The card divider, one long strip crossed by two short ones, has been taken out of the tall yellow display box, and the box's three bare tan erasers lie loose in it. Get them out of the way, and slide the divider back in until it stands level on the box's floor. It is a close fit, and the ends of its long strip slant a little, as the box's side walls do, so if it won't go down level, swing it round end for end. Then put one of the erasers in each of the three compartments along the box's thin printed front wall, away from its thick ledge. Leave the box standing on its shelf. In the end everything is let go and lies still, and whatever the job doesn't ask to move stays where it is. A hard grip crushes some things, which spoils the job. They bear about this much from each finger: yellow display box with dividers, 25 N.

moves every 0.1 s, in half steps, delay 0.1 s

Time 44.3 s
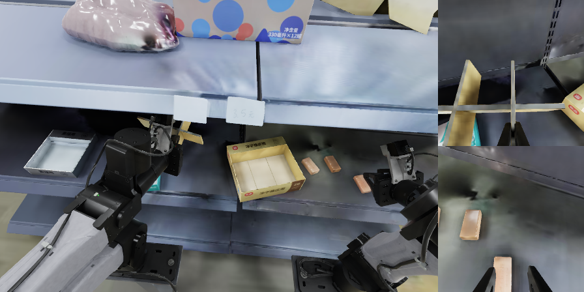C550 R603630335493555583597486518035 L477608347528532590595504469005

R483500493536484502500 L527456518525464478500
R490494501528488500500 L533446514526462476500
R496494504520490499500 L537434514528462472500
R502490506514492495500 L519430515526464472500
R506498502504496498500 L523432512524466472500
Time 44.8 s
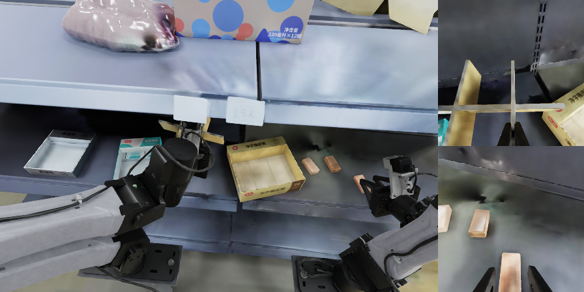C550 R601633334486541590597489520035 L491609347523529593597505475005

R510508499496500502500 L534444504520468475500
R512510497492502505500 L538460497517474481500
R512506499494502504500 L544476495511476487500
R512502499 L542478495511474487500
R510504499 L556478494509476489500
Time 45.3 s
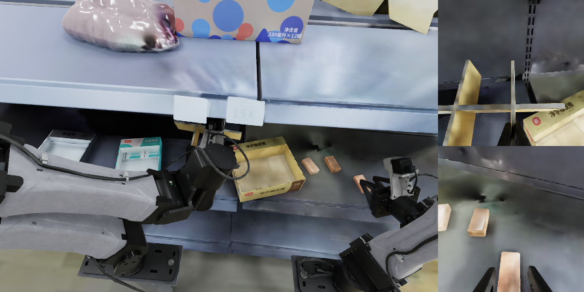C550 R602634334485541590597490520035 L502606346517523596598503482005

R510504499 L560488494508476493500
R510502499 L554500492504476500500
R508502499 L549512491503478508500
L549514491500478506500
L549512491498480502500
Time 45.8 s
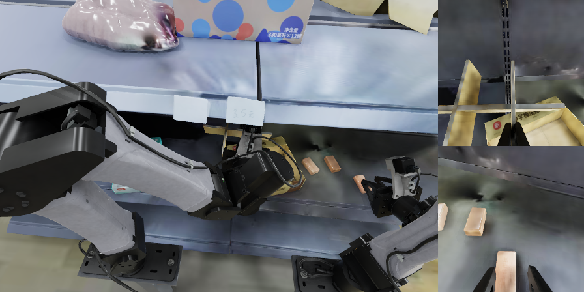C550 R603634334486542590598491520035 L521606344513524596599500487005

L542506491498482498500
L535510488496482496500
L529516486492482497500
L527524484486482495500
L521528483480484495500
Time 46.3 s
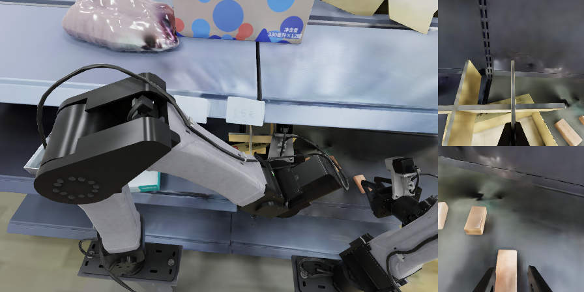C550 R603634333486543589598491520035 L536607343510530595599491492005

L509532481476482496500
L503534482474480496500
L489536483472474498500
L477538486470472500500
L463530486466470504500
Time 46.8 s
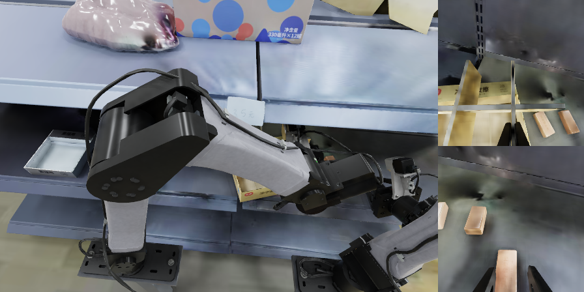C550 R603634333486543589598491520035 L545610340506545589597477505005

L449524487462470507500
L454514495473476510500
L458512507483480513500
L460522509493486518500
L462528509497490522500
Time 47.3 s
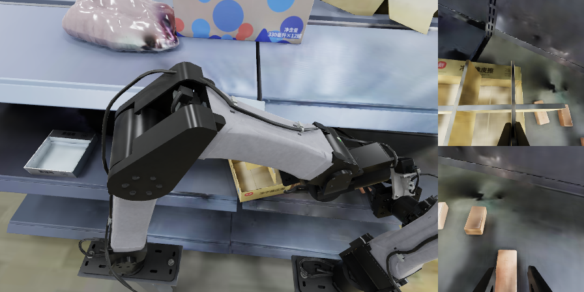C550 R603634333486543589598491520035 L545611338501562579594472521005

L462528507502494524500
L468514506505494520500
L474502508509496515500
L476498508511496513500
L476498508511496513500
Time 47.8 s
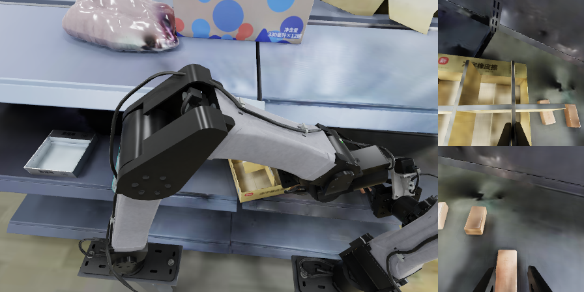C550 R603634333486543589598491520035 L544614338498563577594475523005

L476498508511496513500
L477498510511496513500
L477498510511496515500
L477498510511496515500
L476498508509498515500
L480498507507498512500
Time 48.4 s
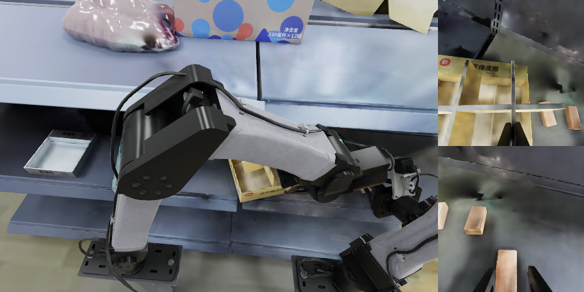C550 R603634333486543589598491520035 L544614338497562578594475523005

L484498505507500510500
L488500503505500508500
L492502501
L494506498
L496508498
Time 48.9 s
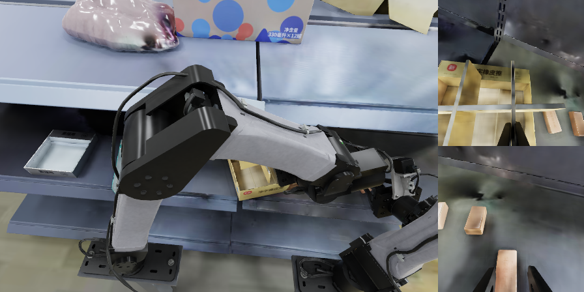C550 R603634333486543589598491520035 L542612339494559581595478523005

L498508498
L498506498
hold
hold
hold
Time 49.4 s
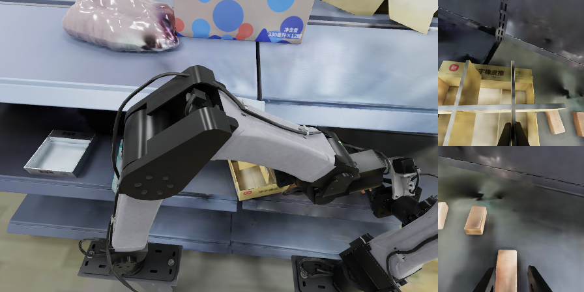C550 R603634333486543589598491520035 L541613339493559581595479523005

hold
L498500496
L491500493
L487498491498502500500
L487494489
L493490490
L497486490498502494500
L501484492497502492500
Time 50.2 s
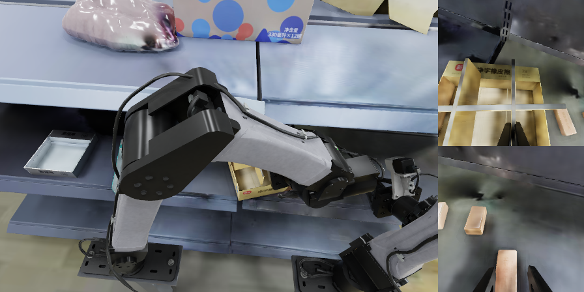C550 R603634333486543589598491520035 L539615339491558581596483523005

L501484492497502492500
L501484492497502492500
L501482492497502492500
L504482494497502492500
L506484496497502492500
L503490492
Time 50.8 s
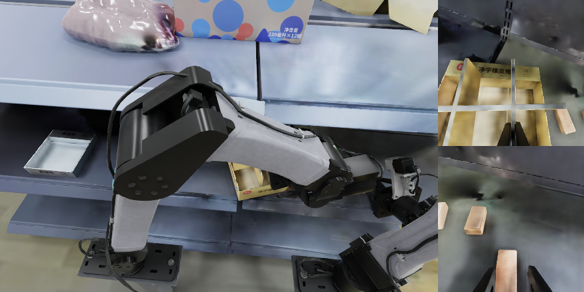C550 R603634333486543589598491520035 L538614338492559580596482523005

L499496490500504498500
L495502488
L493502488500504502500
L500500494
hold
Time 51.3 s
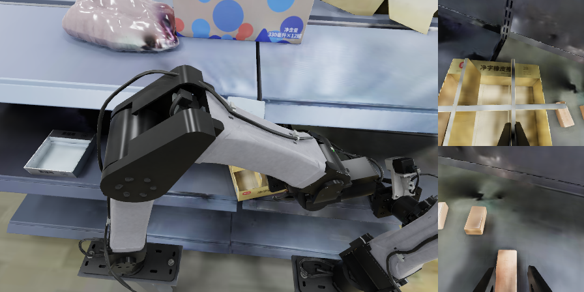C550 R603634333486543589598491520035 L537614336494560580596482521005

L502502498
L502504498500502502500
L502508496
L502510494500502502500
L502512494500502504500
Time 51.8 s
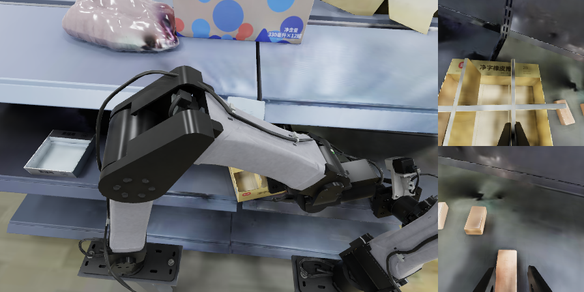C550 R603634333486543589598491520035 L537614335494560580596482521005

L502512494
L502514496500502504500
L502516498
L502514500
L504512500
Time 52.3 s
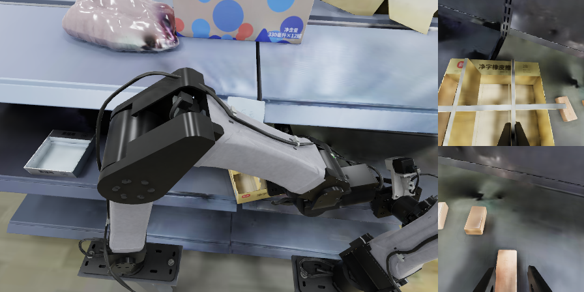C550 R603634333486543589598491520035 L537615334494560580597483519005

L504512500
L504512500
L502512502
L502512502
L502512502
L502510502
L502510502
L500504500
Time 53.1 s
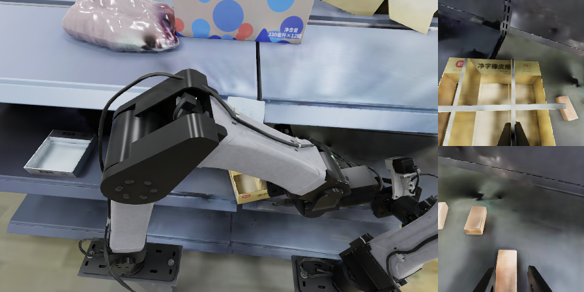C550 R603634333486543589598491520035 L537616334494560580597484519005

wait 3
L498492498498500498500
L496486496498500496500
L496484494496500494500
L495484492493502492500
L495484490491502493500
L495482490491502491500
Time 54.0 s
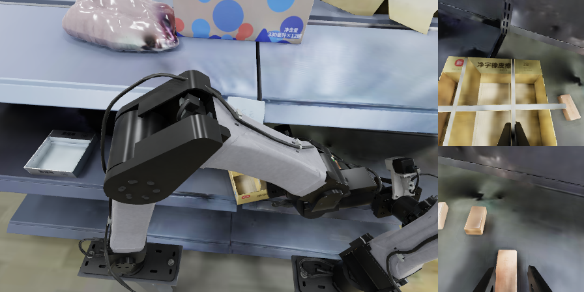C550 R603634333486543589598491520035 L537617334494561579597485519005

L499480492493502490500
L500482494493500492500
L502480496495500492500
L502480496497500492500
L502480498497500492500
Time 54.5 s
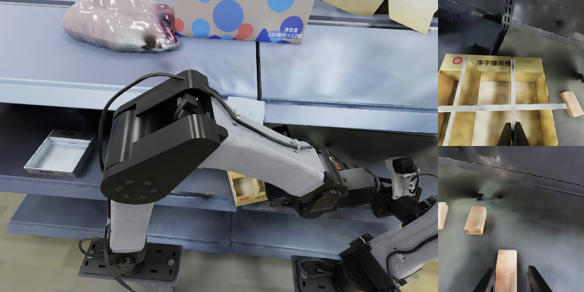C550 R603634333486543589598491520035 L536618333494563578597485519005

L502478498497500492500
L502478498497500492500
L502478498497500492500
L502482496495500492500
L500486496496500494500
L500494496
L498500496496500500500
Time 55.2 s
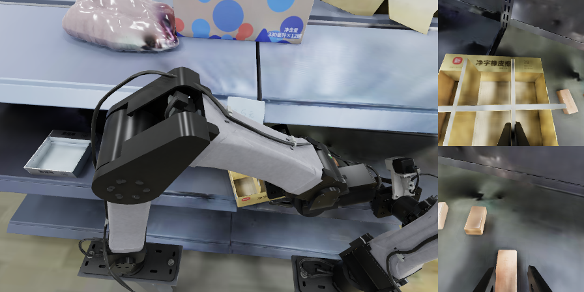C550 R603634333486543589598491520035 L537617332496565576597483519005

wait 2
L496498500
L496498500
L496498500
L496498500
L496498500
hold
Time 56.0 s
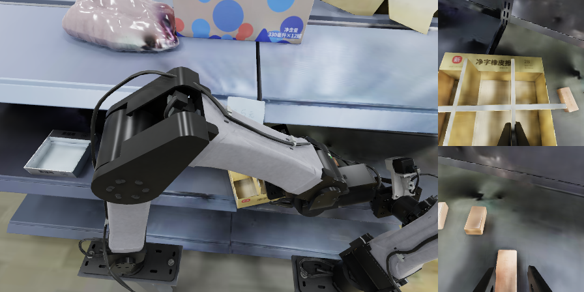C550 R603634333486543589598491520035 L537617332496566575597483519005

hold
hold
hold
hold
R498516494497504508500 L509504515500498500500
R497532486491506517500 L518512529496496502500
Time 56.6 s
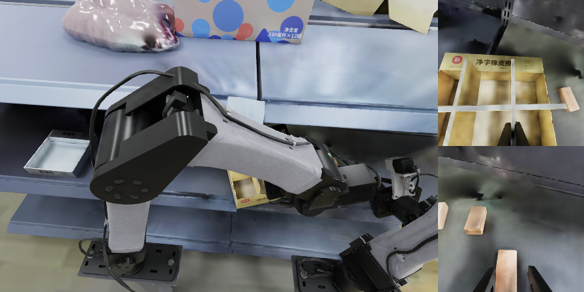C550 R603634333486543589598491520035 L537617332496566575597483520005

R495536484491506521500 L526524530494496504500
R495530486493506517500 L530536532491496509500
R496512496496502506500 L528552526493500511500
R496500502500498500500 L525558520493500509500
R498498502500498498495 L525552518496500502500
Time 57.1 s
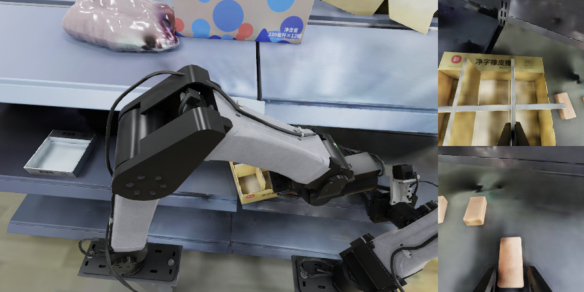C550 R602639331484545588599502517035 L540618336494568573596485522005

R498498502500498498495 L531544520
R498498502500498498494 L529534516
R498498502500500498494 L527528514
R500498502500500498494 L510530501498502502500
R498498502500498498494 L495532490499504508500
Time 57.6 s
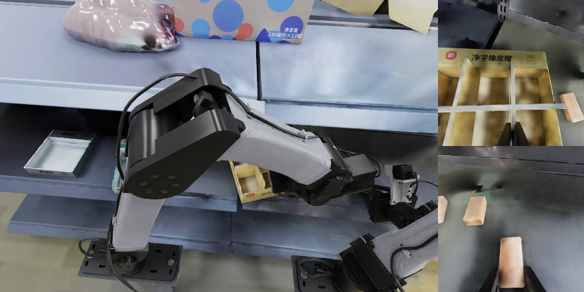C550 R602639331484545588599502517026 L540621337493568573597487522005

R498498500500498498494 L495532492499504508517
R498498502500498498495 L496532494498504506517
R500498502500500498495 L502526498500502504511
R500498502500500498507 L506522498
L508520497
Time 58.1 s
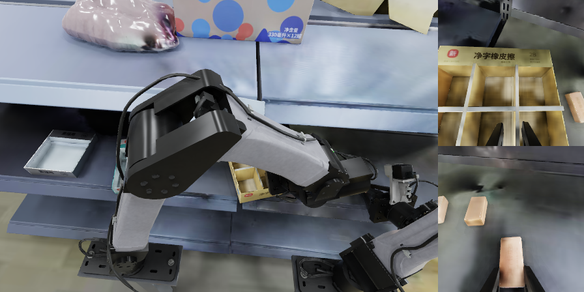C550 R602639331484545588598502517025 L539623336492568572597489522021

L508520497
L506520498
L504520498
R494484496501502492500 L496498498500502498500
R487468493505502482500 L490474499502502494500
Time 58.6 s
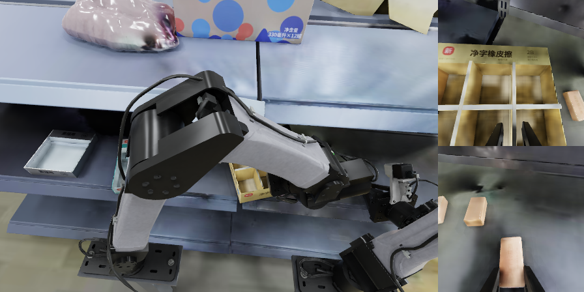C550 R602639331485545588599500517025 L540624336493568573597488521021

R471466492497504488500 L496448500505504482508
R460478495488508501500 L506420502508504469508
R450490497483510511500 L484416501510508471525
R446498498479512515500 L456428501509510479521
R454502497481512517500 L438450500507512489511
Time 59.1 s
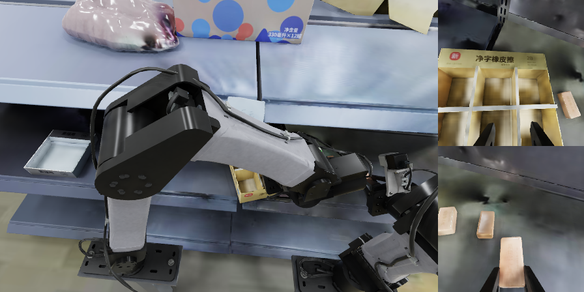C550 R597630332491546588598487517025 L536619335499567574597481518043

R460504497481514517500 L432464499504512496500
R462506495479516517500 L432470497504514496500
R460506495479516513500 L425476495502516496500
R474510494483516511500 L446478500500512494500
R474508494485516511500 L448480502500512494500
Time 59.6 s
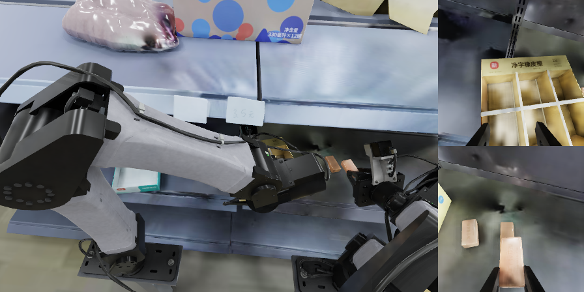C550 R588625334491551586598490516025 L520616332504566575598484508049

R472504496487516509500 L444484502500512496500
R462490501490512505500 L424492499500514498500
R478494497490514505500 L446486502500512496500
R482492497490516505500 L448488504502514496500
R482480499494516502500 L444494506502516498500
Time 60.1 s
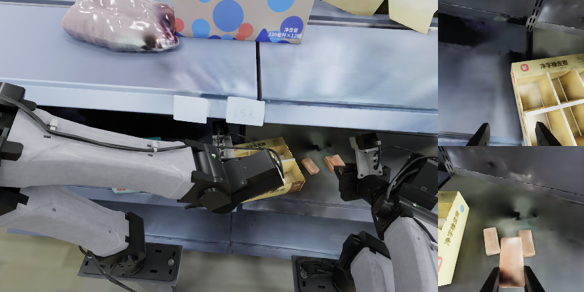C550 R578622335491553584598492516025 L506616332508566575599486501049

R474464504498514500500 L430500505500516500500
R474452504502516498500 L428498505502518502500
R474452502502518500500 L432498505502522502500
R484464499502518500500 L444502504502520502500
R490472497502520502500 L446506500500522506500
